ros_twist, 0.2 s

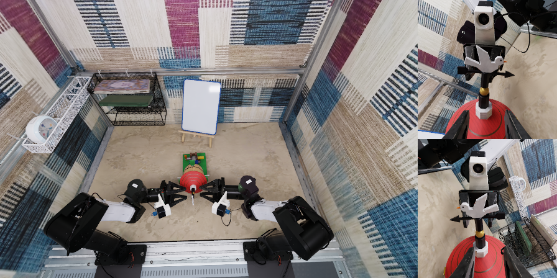R 195 -40 180, 6 100 1, 44 -3 90, 30. L 196 42 163, 4 -100 0, -47 -2 -88, 41. Camera -107 -65 902, 62 -1 -78, -2 -100 -1

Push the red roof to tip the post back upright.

right_twist: {linear: {x: 0.005, y: -0.104, z: 0.001}, angular: {x: 0.00, y: -0.01, z: 0.01}}
right_gripper: {position: 0.030}
left_twist: {linear: {x: 0.005, y: -0.040, z: 0.000}, angular: {x: 0.00, y: 0.00, z: 0.02}}
left_gripper: {position: 0.042}
